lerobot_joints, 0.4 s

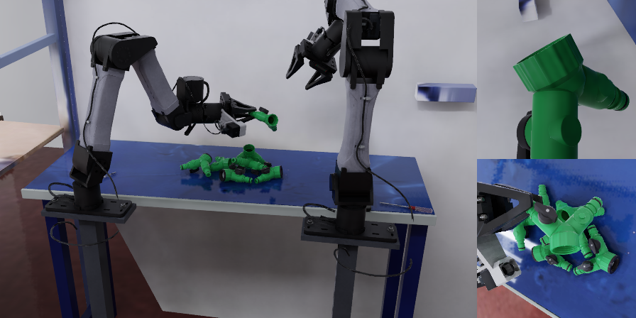R joints 10 86 94 -76 -32 1, 300 -166 284, 21 58 -79, 31 -80 -51, 61. L joints -35 109 45 61 31 101, 350 -33 168, 41 -91 -7, 13 13 -98, 19. Camera -1010 -241 610, 91 16 -39, 18 -98 0
{"right_j1.pos": 9.6, "right_j2.pos": 86.4, "right_j3.pos": 94.3, "right_j4.pos": -76.4, "right_j5.pos": -31.5, "right_j6.pos": 1.3, "right_grip.pos": 66, "left_j1.pos": -34.6, "left_j2.pos": 108.7, "left_j3.pos": 44.7, "left_j4.pos": 60.7, "left_j5.pos": 31.1, "left_j6.pos": 100.9, "left_grip.pos": 21}

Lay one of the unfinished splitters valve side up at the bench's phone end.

{"right_j1.pos": 9.6, "right_j2.pos": 86.4, "right_j3.pos": 94.3, "right_j4.pos": -76.4, "right_j5.pos": -31.5, "right_j6.pos": 1.3, "right_grip.pos": 67, "left_j1.pos": -34.8, "left_j2.pos": 108.4, "left_j3.pos": 44.8, "left_j4.pos": 65.3, "left_j5.pos": 32.1, "left_j6.pos": 101.2, "left_grip.pos": 0}
